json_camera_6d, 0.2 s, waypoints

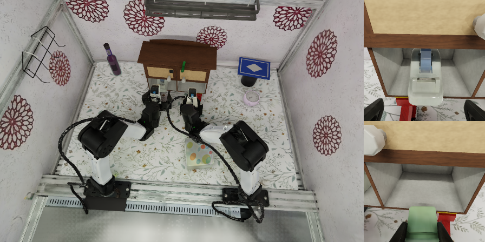R 45 -116 966, 2 -77 64, 100 3 0, 33. L -111 -140 976, 10 -81 57, 99 10 -3, 91. Camera 935, 1 -46 -89
{"right": {"position": [0.045, -0.116, 0.966], "rotation": [0.020, -0.640, -0.768, 1.000, 0.030, 0.000], "gripper": 0.033}, "left": {"position": [-0.111, -0.140, 0.976], "rotation": [0.032, -0.574, -0.818, 0.995, 0.099, -0.030], "gripper": 0.091}}

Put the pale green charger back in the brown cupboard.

{"right": {"position": [0.049, -0.142, 0.982], "rotation": [0.024, -0.640, -0.768, 1.000, 0.019, 0.015], "gripper": 0.019}, "left": {"position": [-0.111, -0.140, 0.976], "rotation": [0.032, -0.575, -0.818, 0.995, 0.099, -0.030], "gripper": 0.092}}
